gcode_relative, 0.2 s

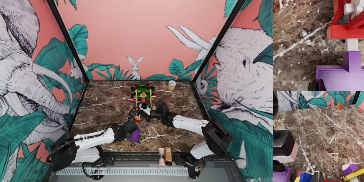R 267 41 158, 27 89 -37, 96 -28 3, 1. L 182 116 60, 48 -15 -86, -30 -95 0, 3. Camera -118 71 880, 63 -2 -77, 0 -100 2

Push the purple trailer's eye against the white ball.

T1 G91 G1 X-6.9 Y2.2 Z2.4 A0.0 B0.0 C0.0 S2.0
T2 G91 G1 X0.0 Y0.0 Z0.0 A0.0 B0.0 C0.0 S0.0
